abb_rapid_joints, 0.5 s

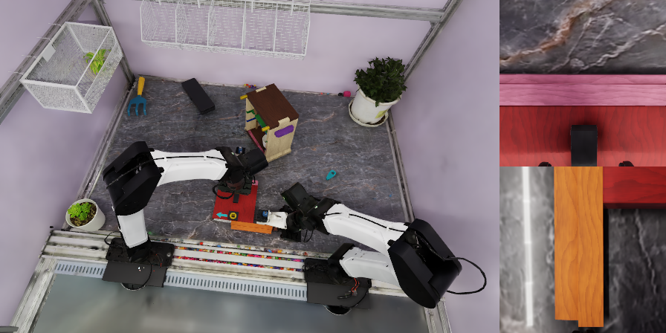R joints 46 68 23 -26 -18 -40, 116 -115 15, 1 43 -90, 100 -3 0, 0. L joints -54 104 69 -45 -12 -51, 239 31 50, 25 -1 -97, -4 -100 0, 38. Camera -160 -30 888, 50 3 -87, 10 -100 2
T_ROB_R: MoveAbsJ [45.7,67.9,23.3,-26.4,-17.9,-40.0], vmax, fine, tool0;
T_ROB_R: g_MoveTo 0.0;
T_ROB_L: MoveAbsJ [-54.1,104.4,69.1,-45.2,-12.4,-51.1], vmax, fine, tool0;
T_ROB_L: g_MoveTo 37.6;

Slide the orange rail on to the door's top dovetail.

T_ROB_R: MoveAbsJ [45.4,68.1,23.4,-26.5,-18.0,-40.2], vmax, fine, tool0;
T_ROB_L: MoveAbsJ [-53.5,105.6,67.5,-42.5,-12.3,-50.4], vmax, fine, tool0;
T_ROB_L: g_MoveTo 38.0;
